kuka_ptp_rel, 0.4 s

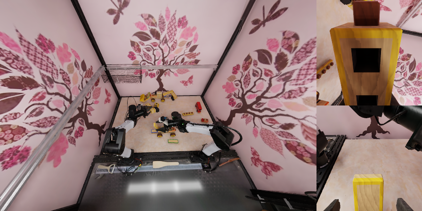R joints 45 90 45 22 -42 -16, 214 70 174, 0 96 -29, 100 0 0, 67. L joints -7 85 41 34 52 -92, 371 124 213, 50 -86 -12, 21 -2 98, 31. Camera -140 80 871, 64 -3 -77, -4 -100 0

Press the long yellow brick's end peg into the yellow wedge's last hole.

R: PTP_REL {A1 0.00, A2 0.01, A3 0.00, A4 -0.05, A5 0.10, A6 0.03}
R: GRIP(24.8)
L: GRIP(0.0)
